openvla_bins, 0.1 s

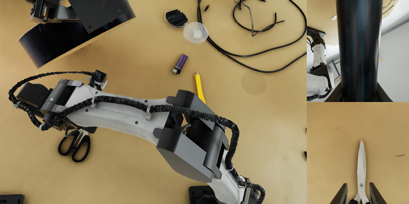R -180 28 684, -3 0 100, 90 43 2, 33. L -100 -160 416, 82 17 54, 24 -97 -6, 40. Camera 712, 14 -39 -91

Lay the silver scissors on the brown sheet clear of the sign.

125 130 126 127 128 128 88 128 128 128 128 128 128 0
